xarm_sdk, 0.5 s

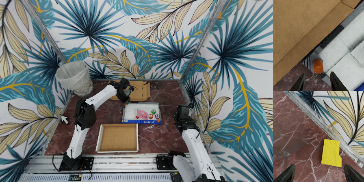R 253 -418 136, 48 -56 -68, -68 -72 12, 86. L 430 14 73, 15 -22 -96, -74 -68 4, 44. Camera -38 -64 798, 62 -1 -78, -1 -100 1
right.set_servo_cartesian([252.9, -417.7, 135.7, 170.2, -46.6, -36.2])
right.set_gripper_position(775)
left.set_servo_cartesian([430.3, 13.7, 72.8, 177.6, -15.2, -46.9])
left.set_gripper_position(392)

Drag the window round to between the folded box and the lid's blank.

right.set_servo_cartesian([226.3, -469.9, 125.3, 161.9, -53.8, -35.9])
right.set_gripper_position(807)
left.set_servo_cartesian([435.6, 18.4, 85.3, 180.0, -16.5, -45.6])
left.set_gripper_position(395)
